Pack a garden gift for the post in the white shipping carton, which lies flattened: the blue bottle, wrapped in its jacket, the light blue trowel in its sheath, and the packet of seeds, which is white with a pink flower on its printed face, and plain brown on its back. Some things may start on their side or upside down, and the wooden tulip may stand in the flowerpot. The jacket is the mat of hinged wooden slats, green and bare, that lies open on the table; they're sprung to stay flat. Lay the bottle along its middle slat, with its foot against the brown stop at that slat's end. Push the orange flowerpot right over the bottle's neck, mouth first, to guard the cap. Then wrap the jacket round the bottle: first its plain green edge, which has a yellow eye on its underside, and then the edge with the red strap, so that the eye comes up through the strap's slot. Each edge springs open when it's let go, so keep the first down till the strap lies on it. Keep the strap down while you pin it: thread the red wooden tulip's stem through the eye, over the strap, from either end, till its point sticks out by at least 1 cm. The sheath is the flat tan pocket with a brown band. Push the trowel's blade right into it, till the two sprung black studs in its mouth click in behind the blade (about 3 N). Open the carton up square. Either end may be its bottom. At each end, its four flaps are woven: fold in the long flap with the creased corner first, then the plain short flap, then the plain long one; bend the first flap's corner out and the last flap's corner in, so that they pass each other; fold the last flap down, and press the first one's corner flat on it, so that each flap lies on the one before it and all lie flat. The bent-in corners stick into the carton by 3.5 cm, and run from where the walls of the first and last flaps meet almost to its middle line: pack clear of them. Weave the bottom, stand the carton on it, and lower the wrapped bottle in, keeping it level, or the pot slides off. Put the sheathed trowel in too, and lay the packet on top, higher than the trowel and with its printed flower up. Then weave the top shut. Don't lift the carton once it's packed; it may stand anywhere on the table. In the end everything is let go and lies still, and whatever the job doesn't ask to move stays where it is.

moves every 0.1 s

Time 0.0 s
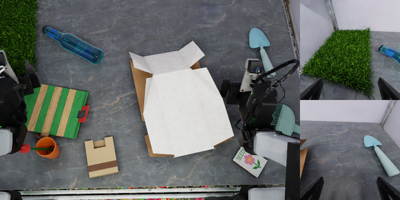C569 R581695351506541591600494496093 L411688351467530589594509532094

L503495503498496494500
L505491505495492488500
L511496509490489484500
L513502510488487482500
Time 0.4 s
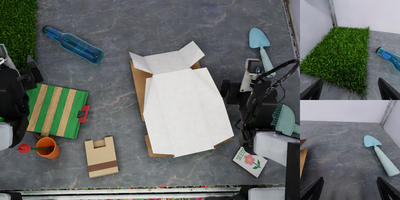C569 R581695351506541591600494496093 L414686354466537587593501536094

L517513508484487482500
L519519505482486482500
L523519507481486482500
L526516508482485482500
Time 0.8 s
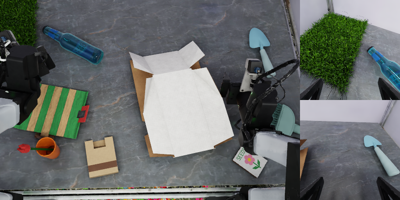C569 R581695351506541591600494496093 L421687359467552579589490544094

L530515509482486481500
L533516507482487480500
L524515501485490485500
L525515501485490485495
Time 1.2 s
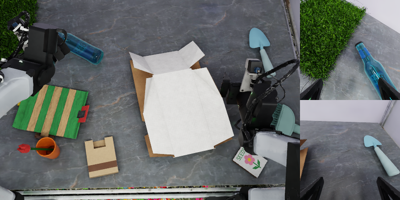C569 R581695351506541591600494496093 L432689365471569567581480555093

L528513503484489484495
L534510510484488482500
L534508509484488482500
L523510499486490487500
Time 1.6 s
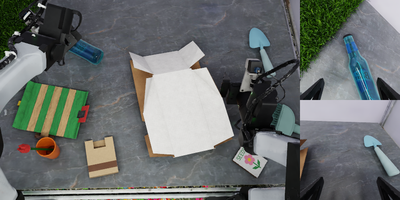C569 R581695351506541591600494496093 L443689372478579557571473565089

L518511494485491488500
L516512493485491489500
L517509498486492489500
L513508496489494492500
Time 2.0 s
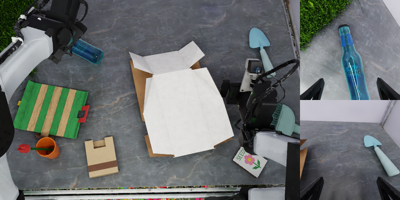C569 R581695351506541591600494496093 L447690374484586548563471572089

L509508494488493491500
L507507495487491490500
L506506499488491489500
L506507496486490487500
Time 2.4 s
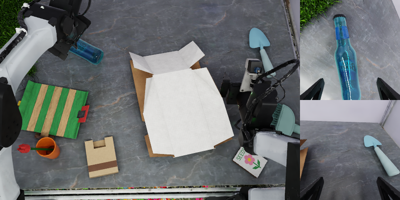C569 R581695351506541591600494496093 L452690376491591541555470578089

L503508493484489485500
L501504492488492490500
L500502491492495495500
L500503488494498499500
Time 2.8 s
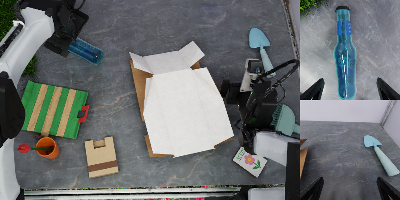C569 R581695351506541591600494496093 L452691377498594534547471583089

L500501491496499500500
L499501493496499500500
L498501493496499500500
L498501494497499500500
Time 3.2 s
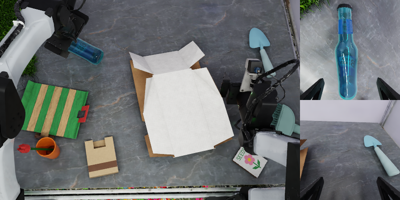C569 R581695351506541591600494496093 L452691376498594533547472584089

L499500494497499501500
L499500494497499501500
L498500495497499501500
L497500495497499501500
L497500495497499501500
L498500495
L498500495
L498500495
L498499497
